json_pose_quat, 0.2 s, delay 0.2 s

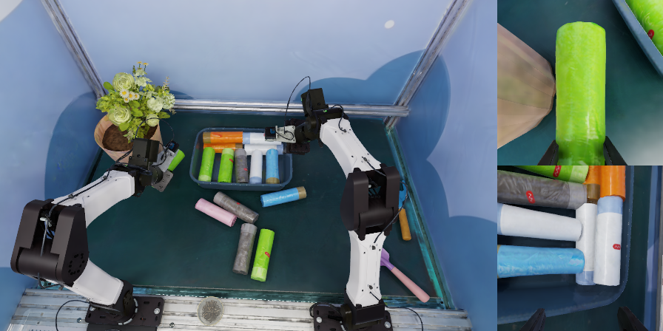R 498 -126 148, 34 44 -83, 91 5 40, 62. L 394 273 94, 58 6 -81, -38 -86 -34, 34. Camera -96 -42 870, 56 4 -82, 5 -100 -1
{"right": {"position": [0.498, -0.126, 0.148], "rotation": [0.013, -0.626, -0.723, -0.291], "gripper": 0.062}, "left": {"position": [0.394, 0.273, 0.094], "rotation": [0.111, -0.920, 0.243, -0.287], "gripper": 0.034}}

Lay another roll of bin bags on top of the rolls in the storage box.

{"right": {"position": [0.364, -0.196, 0.103], "rotation": [0.231, -0.596, -0.735, -0.224]}, "left": {"position": [0.449, 0.190, 0.145], "rotation": [0.009, -0.823, 0.487, -0.291], "gripper": 0.028}}
